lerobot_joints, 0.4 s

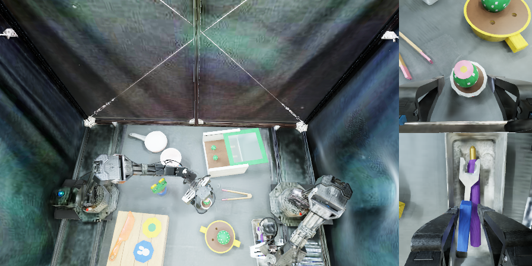R joints 58 2 40 -14 66 152, -176 -304 38, 35 3 -94, 8 -100 0, 23. L joints 13 27 11 -62 40 101, -5 -59 36, -49 -52 -70, -73 69 -1, 64. Camera -210 -10 1220, 43 -1 -90, 2 -100 2
{"right_j1.pos": 57.8, "right_j2.pos": 1.8, "right_j3.pos": 39.7, "right_j4.pos": -13.7, "right_j5.pos": 65.5, "right_j6.pos": 151.7, "right_grip.pos": 35, "left_j1.pos": 13.3, "left_j2.pos": 26.8, "left_j3.pos": 10.6, "left_j4.pos": -62.3, "left_j5.pos": 40.3, "left_j6.pos": 101.3, "left_grip.pos": 98}

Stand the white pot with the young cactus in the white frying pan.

{"right_j1.pos": 57.8, "right_j2.pos": 1.8, "right_j3.pos": 39.7, "right_j4.pos": -13.7, "right_j5.pos": 65.5, "right_j6.pos": 151.7, "right_grip.pos": 33, "left_j1.pos": 13.2, "left_j2.pos": 27.5, "left_j3.pos": 10.4, "left_j4.pos": -62.4, "left_j5.pos": 40.6, "left_j6.pos": 101.8, "left_grip.pos": 100}
